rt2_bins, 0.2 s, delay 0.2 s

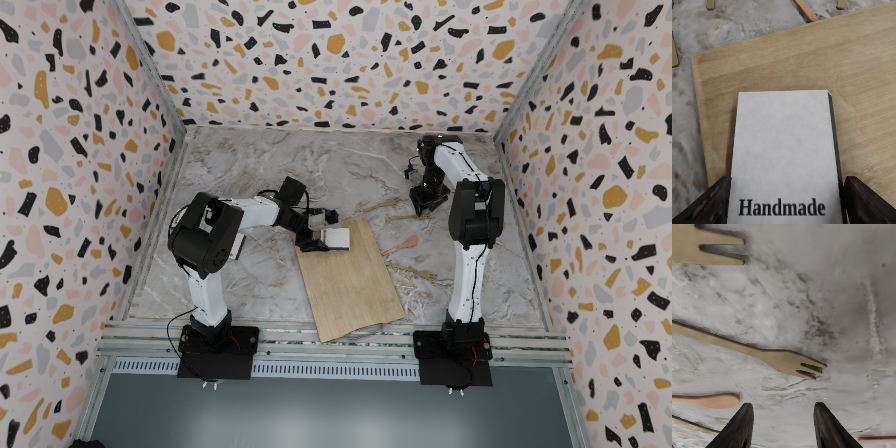R 390 -266 47, -18 -4 -98, 47 -88 -5, 44. L 295 36 35, -1 -70 -71, -100 1 1, 71. Camera -190 14 960, 50 -1 -87, 2 -100 2

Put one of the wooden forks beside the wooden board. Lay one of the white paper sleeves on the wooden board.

0 128 126 127 150 115 172 132 128 128 128 127 128 128 84
